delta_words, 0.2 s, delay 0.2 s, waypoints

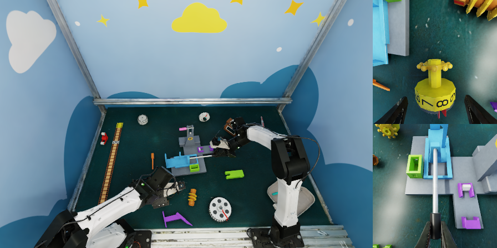R 166 846 485, -69 71 -10, -14 1 99, 15. L -92 851 299, 15 92 37, 24 33 -91, 78. Camera 906, 1 78 63, 100 -2 0

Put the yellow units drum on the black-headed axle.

R left 1 tipaway 0 close 15 L down 12 away 4 tipnear 1 open 1
